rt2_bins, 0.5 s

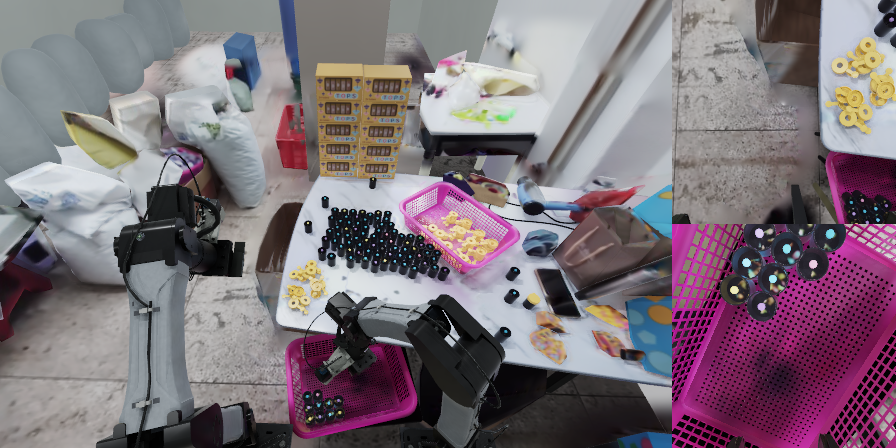R 178 -7 -13, -15 14 -98, 77 64 -3, 36. L 276 276 318, 50 1 -87, 0 -100 0, 92. Camera -96 19 846, 68 2 -74, 3 -100 0

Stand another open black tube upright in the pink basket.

0 149 73 161 127 127 93 157 128 128 128 128 128 128 0
